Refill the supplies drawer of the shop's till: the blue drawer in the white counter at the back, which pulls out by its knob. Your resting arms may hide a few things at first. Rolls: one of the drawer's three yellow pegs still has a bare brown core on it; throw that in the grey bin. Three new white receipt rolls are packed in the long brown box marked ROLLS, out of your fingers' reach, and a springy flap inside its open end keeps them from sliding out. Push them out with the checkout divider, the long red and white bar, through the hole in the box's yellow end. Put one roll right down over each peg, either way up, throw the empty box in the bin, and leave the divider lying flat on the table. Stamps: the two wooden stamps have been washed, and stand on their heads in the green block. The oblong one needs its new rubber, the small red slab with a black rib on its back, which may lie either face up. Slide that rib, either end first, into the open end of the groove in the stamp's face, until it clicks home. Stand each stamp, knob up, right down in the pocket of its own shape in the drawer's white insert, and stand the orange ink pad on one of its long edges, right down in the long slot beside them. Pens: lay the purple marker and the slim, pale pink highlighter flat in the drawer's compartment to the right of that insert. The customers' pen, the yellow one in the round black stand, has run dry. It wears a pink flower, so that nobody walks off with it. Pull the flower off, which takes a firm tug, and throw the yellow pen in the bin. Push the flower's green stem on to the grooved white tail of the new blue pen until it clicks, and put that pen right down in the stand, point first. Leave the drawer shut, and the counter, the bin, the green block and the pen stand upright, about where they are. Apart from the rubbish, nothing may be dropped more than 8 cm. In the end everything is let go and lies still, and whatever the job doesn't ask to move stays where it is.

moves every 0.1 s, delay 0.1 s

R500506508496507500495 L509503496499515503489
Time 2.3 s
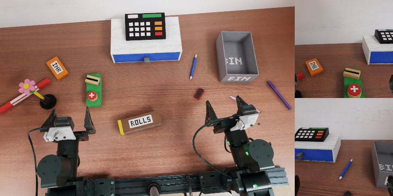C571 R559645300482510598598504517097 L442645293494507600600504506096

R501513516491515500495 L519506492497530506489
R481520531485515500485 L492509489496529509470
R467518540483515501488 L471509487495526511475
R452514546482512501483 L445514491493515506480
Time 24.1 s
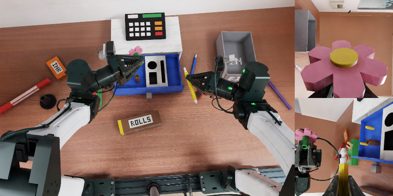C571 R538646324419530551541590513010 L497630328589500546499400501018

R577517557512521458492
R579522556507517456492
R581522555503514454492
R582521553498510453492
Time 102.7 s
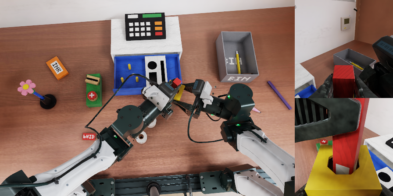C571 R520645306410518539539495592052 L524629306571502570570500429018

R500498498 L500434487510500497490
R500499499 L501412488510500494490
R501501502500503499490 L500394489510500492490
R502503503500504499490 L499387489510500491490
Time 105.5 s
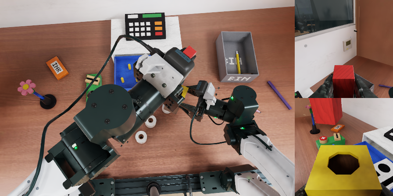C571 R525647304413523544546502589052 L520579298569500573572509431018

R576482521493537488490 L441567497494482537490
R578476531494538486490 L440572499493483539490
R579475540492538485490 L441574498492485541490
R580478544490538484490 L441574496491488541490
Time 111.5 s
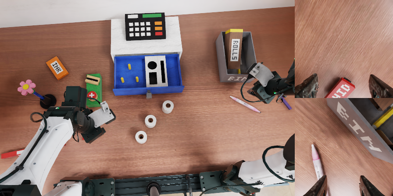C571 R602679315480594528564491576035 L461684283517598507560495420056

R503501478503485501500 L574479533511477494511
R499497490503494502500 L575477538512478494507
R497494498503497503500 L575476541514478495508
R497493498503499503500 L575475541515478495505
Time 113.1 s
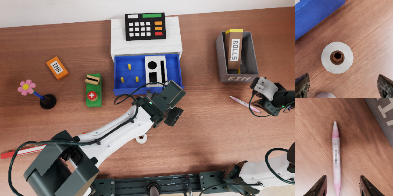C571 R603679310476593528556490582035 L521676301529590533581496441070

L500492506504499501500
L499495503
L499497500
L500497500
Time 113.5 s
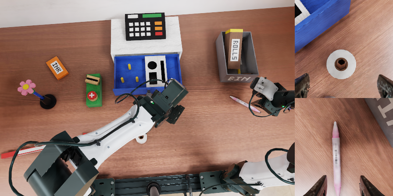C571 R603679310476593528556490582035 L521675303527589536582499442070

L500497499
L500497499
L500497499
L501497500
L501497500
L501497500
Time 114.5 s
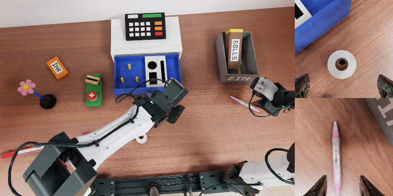C571 R603679310476593528556490582035 L521674303528589537581499442070

hold
R497507500498499501500 L500507502
R495513501497498502500 L499513504498500500500
R492525501495497503500 L500526507497499502500
R490538500493497504500 L500539508496499503500
R488541499492497505500 L499547507495499505500
R489538498492497505500 L497546506494499505500
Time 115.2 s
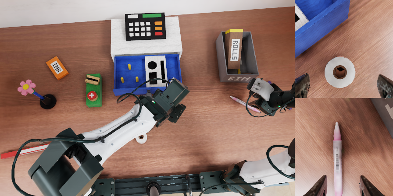C571 R601686310472593524554495584035 L524679305528589537581499441070

R493527500494498503500 L495536505495499504500
R496521500496499502500 L496529505496499503500
R498514500 L496521504497499502500
R498512500 L496518503497499501500
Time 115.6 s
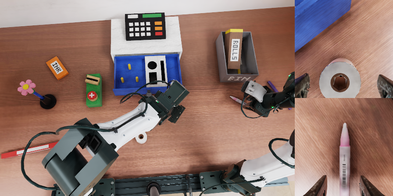C571 R599691310470593521553498585035 L523685305526590535581500441070

R498511499497500501500 L496516503497499501500
R498511499497500501500 L495516502497498502500
R498511499 L495516502497498502500
R498511499 L495516502497498502500
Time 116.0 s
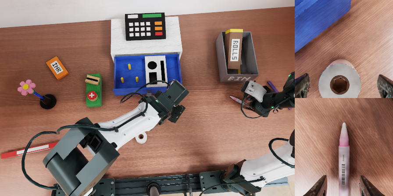C571 R599692310470593520553499585035 L524686305526590535581500441070

R498508499 L496514501497499501500
R499504500 L498508501
L499503500
hold
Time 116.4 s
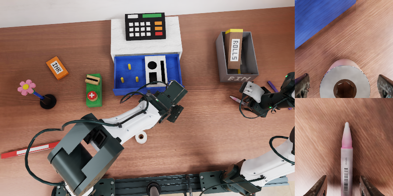C571 R599694310470593518553501585035 L522689306525591533581499442070

hold
hold
hold
R500500501500500500465 L499501500500500501460
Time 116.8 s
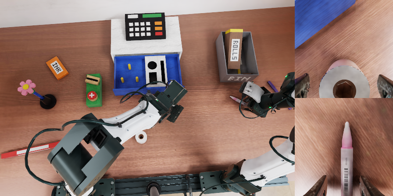C571 R599694310470593518553501585035 L523689306525591533581499442070

R500500500500500500465 L499501499500500501460
R500500500500500500489 L500501499500500501460
R500500500500500500490 L500501500500500501460
R500500500500500500490 L500501500500500501460
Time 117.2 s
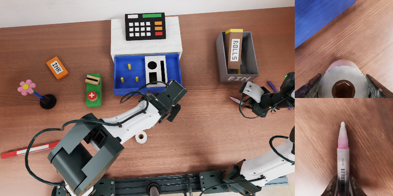C571 R599694310470593518553501585012 L523689306525591533581499442043

R500500500500500500490 L500501500500500500460
R499491499 L500488500
R499482499 L500475501501499500490
R489471505494513499490 L497449505502498499490
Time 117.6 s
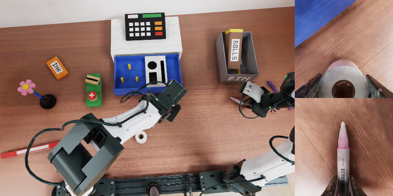C571 R598694309469593517553502585012 L522689305524592531581499442043

R482460515491526497490 L495424511504496497490
R465457532490536493490 L488411521507493494490
R453459542490542490490 L481411529509490493490
R441465542490543491490 L465435533507486495490
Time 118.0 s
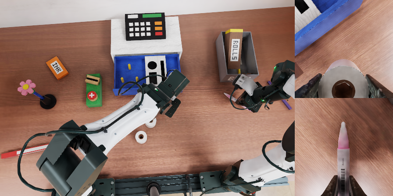C571 R584686314475596509570512571012 L517670308520593530584500446043

R439466541491543491490 L455457535505484497490
R440465541495543492490 L443478540504480498490
R439467543497543492490 L436488543505478498490
R438473542499543493490 L433494546505477498490
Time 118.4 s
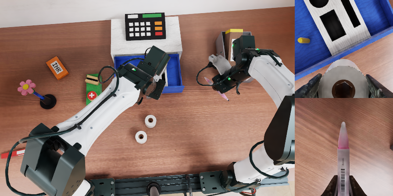C571 R560676327485599506590511543012 L500664322514593535593499464043

R437476541500542493490 L432499546505477499490
R437475540503538493490 L443512536503482500490
R438474539504533493490 L456523528502486500490
R456479530504522495490 L474525515501493500490
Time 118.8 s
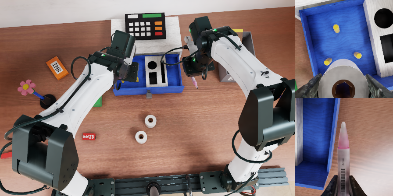C571 R536670337495600506599504514012 L480667337507591541599499486043

R473484522505512497490 L483527503500497501490
R492488513504506498490 L490524495
R502490510504503498490 L493519493499500501490
R504491509503501499490 L495512494
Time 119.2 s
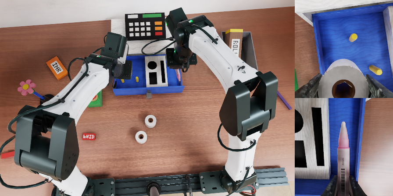C571 R528669341497600507600502505012 L477673339506590543599499489043

R504492508503501499490 L495508494
R503492508503501499490 L496506494
R502493507 L496505494
R502494505 L497505494
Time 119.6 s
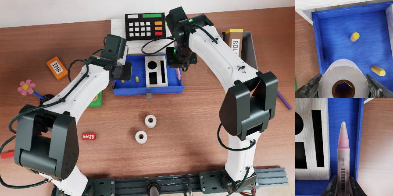C571 R528667342498600509600502505012 L476674339506590543599499489043

R502497503 L497505495
R502498502 L497503496
R501499501 L498500498
L499499499
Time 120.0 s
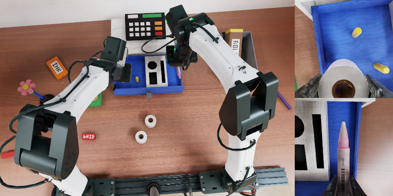C571 R528667343498599510600501505012 L475676338506591542599499489043

L500497500
L500497500
L500497501
L500496501
L500496501
L500496501
L500496501
L500497501
L500497501
L500497501
L500497501
L500497501
L500497501
L500497501
L500498501
hold
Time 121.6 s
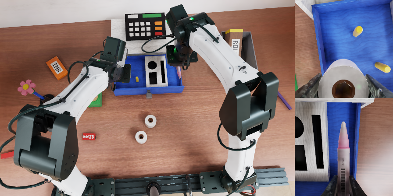C571 R529667343499599510600501505012 L475676338506590542599499489043

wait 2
L502499499
L504499497
L504499497
L503500497
L502502497
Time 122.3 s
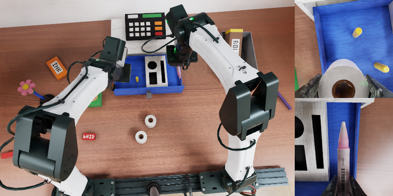C571 R529667343499599510600501505012 L475675338506590543599499489043

L502503497
L502503498
L502503498
L501503498
L501502498
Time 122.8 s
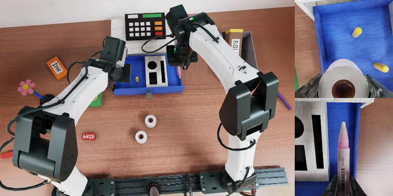C571 R529667343499599510600501505012 L476675337506590543599499489043

hold
hold
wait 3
L500503500
L500505500499501500490
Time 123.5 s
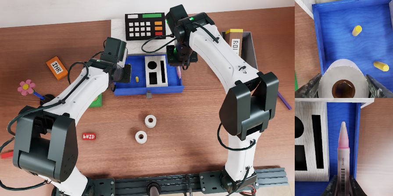C571 R529667343499599510600501505012 L476675337505590543599499489043

L500509498497501501490
L500514497496501501490
L499519496495501502490
L499523495494501502490
L499528494492501502490
L499532493491501503490
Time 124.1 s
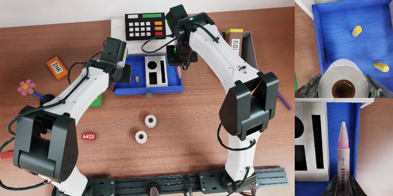C571 R529667343499599510600501505012 L476676337505591542599499489043

L499533493491501503490
L499530494492501502490
L499527494493500501490
L498525495493500501490
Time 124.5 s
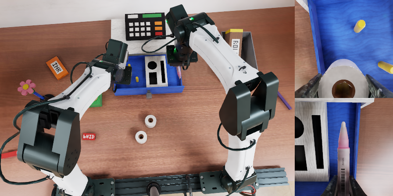C571 R529667343499599510600501505012 L475680337504592540599500489043

L498522499495500500490
L499520503497499499490
L499518502497499499490
L499517501497499499490
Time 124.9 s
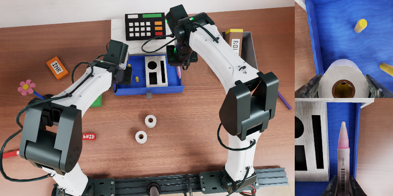C571 R529667343499599510600501505012 L476682337504592539599500490043

L499516501497499499490
L499516501497500499490
L499516500497500499490
L499516500497500499490
L500513500497500499490
L500508500
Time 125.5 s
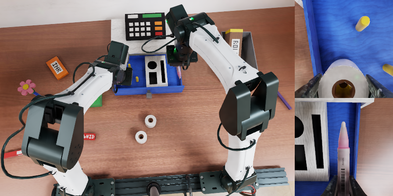C571 R529667343499599510600501505012 L476685337503592538599500490043

L500502500
hold
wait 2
R502506500
R503511501
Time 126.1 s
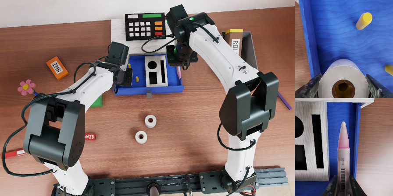C571 R528667343498599510600501505012 L476686337504593537599500490043

R505522500499501501490 L500499500499500499514
R505531497 L500499500499500499511
R504534497501501500490 L500490500501500499510
R502532499503500499490 L499482500502500499500
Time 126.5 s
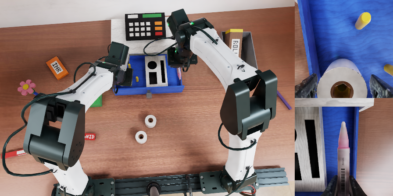C571 R530675345498599513600502503012 L476686337505593537599499490054

R501528500505500499490 L499467501505500499500
R499523502507500499490 L500453501508500498500
R501521500509500498490 L508444493511505497505
R502517500511500498490 L516444482512509497505
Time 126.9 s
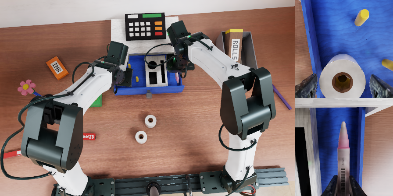C571 R530685347496598521600504503012 L476679336506592540599498489056

R502512498512500498490 L528462456508516498515
R499504500514500499490 L540480436505521500513
R498498498511500499490 L545492427503525500507
R499497496506500499490 L544494427503525499500
